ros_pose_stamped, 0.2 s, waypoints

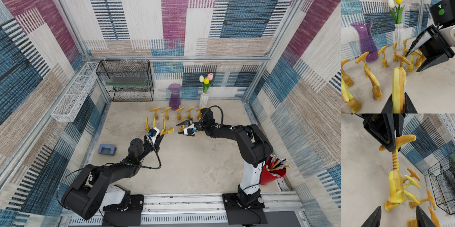R 359 11 152, 1 98 -22, 72 14 68, 44. L 307 111 170, 74 -66 -14, -67 -74 -2, 12. Camera -113 60 883, 63 0 -78, -1 -100 -1
right_pose: {position: {x: 0.3586, y: 0.0109, z: 0.1524}, orientation: {x: -0.309, y: -0.716, z: -0.577, w: 0.243}}
right_gripper: {position: 0.0436}
left_pose: {position: {x: 0.3070, y: 0.1106, z: 0.1703}, orientation: {x: 0.703, y: -0.278, z: 0.615, w: 0.227}}
left_gripper: {position: 0.0123}

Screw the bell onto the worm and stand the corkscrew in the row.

right_pose: {position: {x: 0.3385, y: -0.0369, z: 0.1583}, orientation: {x: -0.498, y: -0.660, z: -0.507, w: 0.246}}
right_gripper: {position: 0.0438}
left_pose: {position: {x: 0.3123, y: 0.1148, z: 0.1395}, orientation: {x: 0.822, y: -0.203, z: 0.486, w: 0.219}}
left_gripper: {position: 0.0000}
